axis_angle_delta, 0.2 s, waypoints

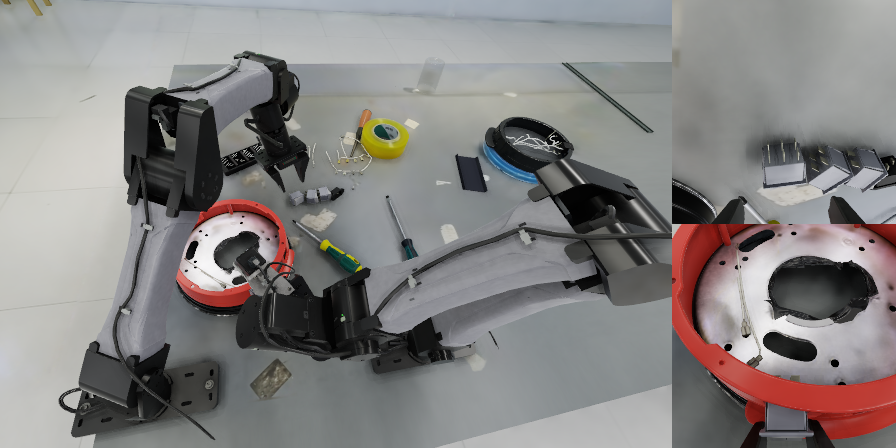R 117 48 62, 61 45 -65, 60 -80 0, 24. L 391 -29 57, -19 -23 -95, 40 -91 14, 49. Camera -80 1 555, 55 -18 -81, -19 -98 9

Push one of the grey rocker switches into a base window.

right position: 0.0 0.0 0.0; gripper: 0.0
left position: 0.0 0.0 0.0; gripper: 4.8
